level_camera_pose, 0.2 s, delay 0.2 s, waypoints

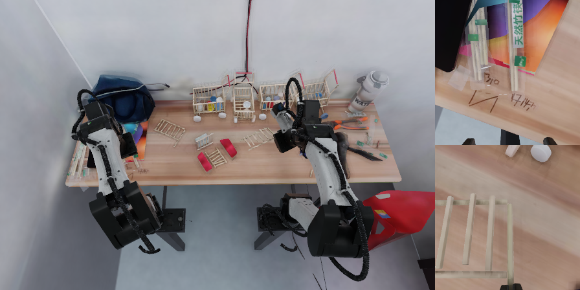R 217 767 443, -21 86 47, 89 -3 45, 3. L -307 768 381, -7 97 22, 91 -3 41, 46. Camera 894, 0 88 48, 100 0 0
R554692361479586547589497545003 L423692345493597522591497541046

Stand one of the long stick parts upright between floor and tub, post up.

R552687359487588545594496534000 L417690344497597522593494536048
